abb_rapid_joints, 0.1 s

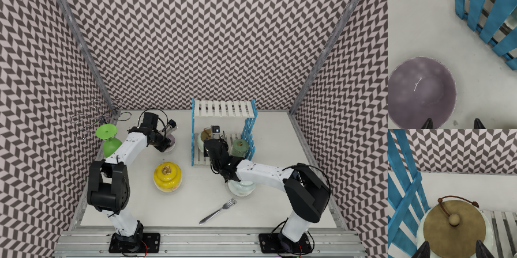R joints 48 100 62 10 40 19, 399 -19 171, 93 8 -36, 9 -100 1, 45. L joints -9 99 76 -37 15 32, 415 200 118, 43 -33 -84, -68 -73 -6, 40. Camera -130 65 882, 64 0 -77, 0 -100 0
T_ROB_R: MoveAbsJ [47.5,100.2,62.2,10.5,40.2,18.7], vmax, fine, tool0;
T_ROB_R: g_MoveTo 45.2;
T_ROB_L: MoveAbsJ [-8.6,98.5,75.6,-37.4,14.9,31.7], vmax, fine, tool0;
T_ROB_L: g_MoveTo 40.2;

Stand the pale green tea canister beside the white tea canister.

T_ROB_R: MoveAbsJ [44.8,104.6,63.7,15.8,36.5,16.5], vmax, fine, tool0;
T_ROB_R: g_MoveTo 44.9;
T_ROB_L: g_MoveTo 39.9;
